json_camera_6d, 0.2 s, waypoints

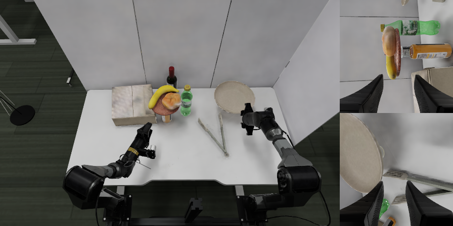R 355 30 999, 0 3 100, 3 100 -3, 32. L -95 72 958, 43 -71 56, -4 61 79, 45. Camera 1054, -2 -52 -85
{"right": {"position": [0.355, 0.030, 0.999], "rotation": [0.999, -0.034, -0.002, 0.034, 0.999, -0.034], "gripper": 0.032}, "left": {"position": [-0.095, 0.072, 0.958], "rotation": [0.904, 0.361, -0.229, -0.041, 0.607, 0.794], "gripper": 0.045}}

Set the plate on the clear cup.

{"right": {"position": [0.355, 0.032, 0.995], "rotation": [0.999, -0.038, -0.003, 0.038, 0.998, -0.048], "gripper": 0.032}, "left": {"position": [-0.095, 0.072, 0.958], "rotation": [0.904, 0.361, -0.230, -0.041, 0.608, 0.793], "gripper": 0.046}}
